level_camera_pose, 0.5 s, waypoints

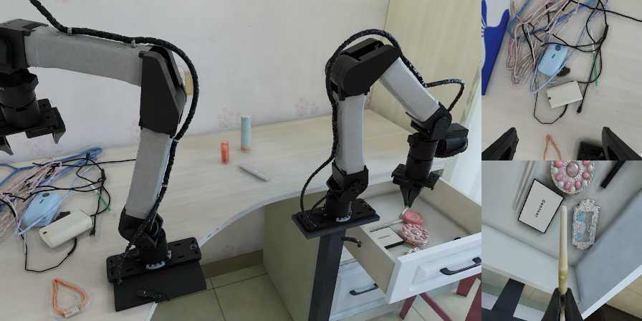R 443 579 774, 2 100 -1, 77 -2 -63, 6. L -424 342 657, -26 87 41, 83 -1 55, 81. Camera 605, 0 50 86, 100 0 0
R611645443502600499577498437006 L394586414474587541583499555081

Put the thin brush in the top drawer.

R615679441505600500577496436001 L394586414474587541583499555082
